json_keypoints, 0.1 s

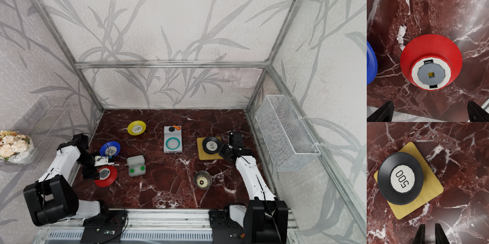R 296 -310 123, 48 0 -88, -49 -83 -27, 15. L 214 387 95, 0 1 -100, -95 -30 0, 89. Camera -107 -85 905, 63 1 -78, 1 -100 -1
{"right": {"points": [238.9, -310.3, 228.1, 304.4, -295.8, 127.2, 287.5, -324.4, 118.0]}, "left": {"points": [213.8, 385.3, 214.6, 161.9, 370.3, 94.4, 265.7, 402.9, 94.8]}}

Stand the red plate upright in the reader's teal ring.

{"right": {"points": [238.8, -310.3, 228.1, 304.4, -295.7, 127.2, 287.3, -324.5, 117.9]}, "left": {"points": [213.2, 384.4, 213.9, 160.0, 368.2, 94.2, 265.3, 400.9, 93.6]}}
